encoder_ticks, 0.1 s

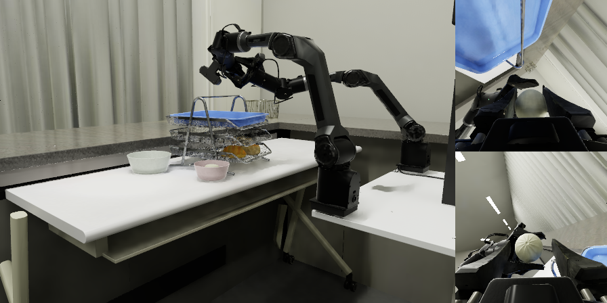R joints 29 130 -114 -41 -48 83, 503 102 373, 45 81 37, 80 -18 -58, 73. L joints -2 112 -107 -66 53 -66, 513 116 359, 57 -76 -32, 73 29 62, 50. Camera -384 1097 301, 66 -73 -18, -74 -68 0
2381,3523,757,1581,1506,2992,73,2027,3326,828,1292,2655,1299,50

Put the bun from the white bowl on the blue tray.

2387,3523,740,1565,1529,3003,74,2027,3326,828,1292,2655,1299,40
